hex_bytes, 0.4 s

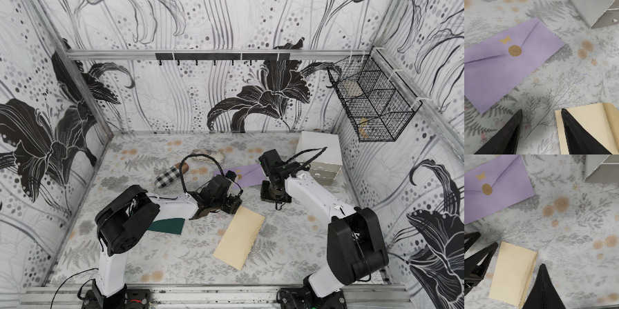R 146 762 432, 3 96 27, 99 2 -17, 0. L 0 847 472, 50 73 47, 82 -20 -54, 56. Camera 878, 0 77 64, 100 0 0

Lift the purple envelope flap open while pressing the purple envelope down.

8DB7F389B8F7811728FE9A2D6FF9B872B8009D039A
